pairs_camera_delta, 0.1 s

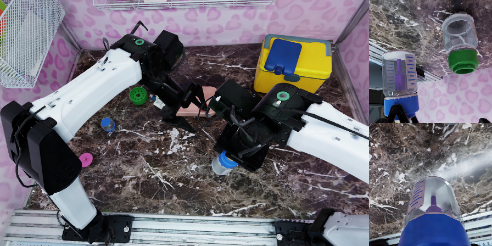R 116 84 536, -12 44 89, 85 50 -13, 52. L 35 -11 570, 66 58 48, 49 -81 32, 70. Camera 699, -8 -46 -88

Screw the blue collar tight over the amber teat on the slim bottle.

R: position x=+19 y=+42 z=+9 rotation rx=-1.1 ry=+4.8 rz=-7.6 grip=-41 | L: position x=-35 y=+7 z=+15 rotation rx=+5.9 ry=-8.1 rz=+3.7 grip=+1
